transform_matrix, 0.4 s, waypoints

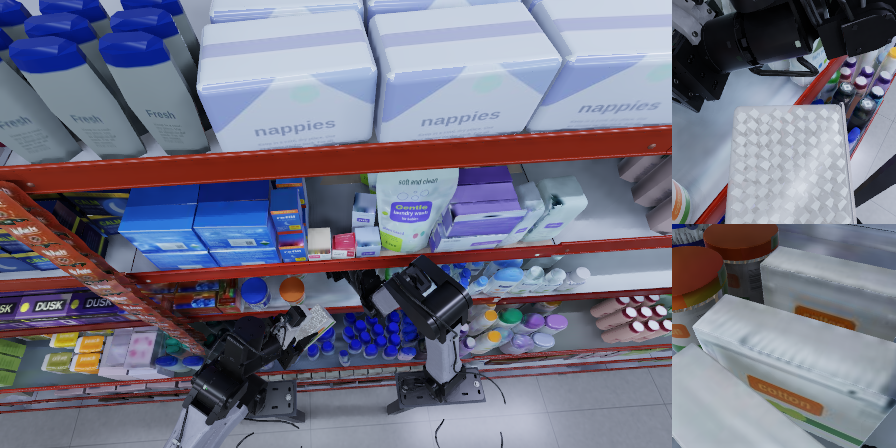R 377 8 55, 82 41 -39, 45 -89 -1, 76. L 131 83 151, 48 -71 -52, -82 -57 2, 46. Camera -84 11 980, 51 -1 -86, -6 -100 -2
right matrix: 0.352 0.446 0.823 0.377 0.164 -0.895 0.415 0.008 0.921 -0.011 -0.388 0.055; gripper: 0.076
left matrix: 0.310 -0.821 0.480 0.131 -0.420 -0.571 -0.705 0.083 0.853 0.017 -0.521 0.151; gripper: 0.046

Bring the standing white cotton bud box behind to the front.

right matrix: 0.371 0.547 0.751 0.341 0.245 -0.837 0.489 0.003 0.896 0.003 -0.444 0.051; gripper: 0.063
left matrix: 0.312 -0.826 0.468 0.129 -0.428 -0.563 -0.707 0.084 0.848 0.020 -0.530 0.149; gripper: 0.042
